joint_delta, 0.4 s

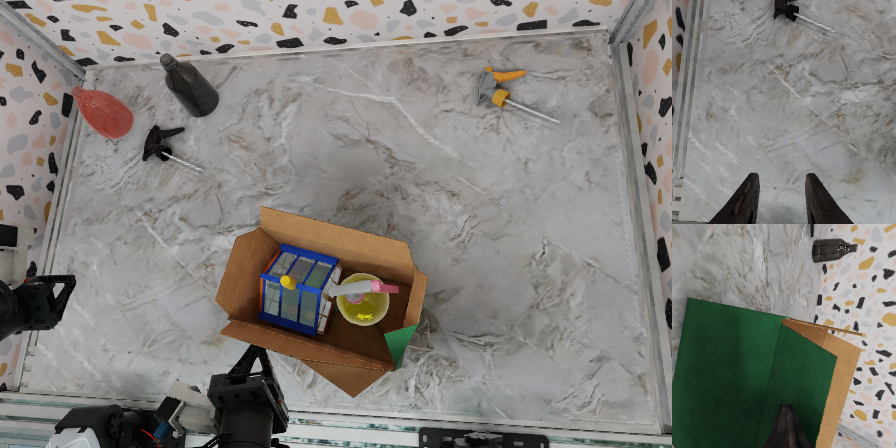R joints 88 87 81 -66 52 -21, 145 2 238, 80 16 -58, 57 9 82, 0. L joints 7 57 65 -67 2 4, 233 326 227, 53 2 -85, 4 -100 0, 32. Camera 146 -210 844, 27 18 -95, 4 -98 -17

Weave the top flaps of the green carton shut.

R378436391707432270500 L500500500500500500499
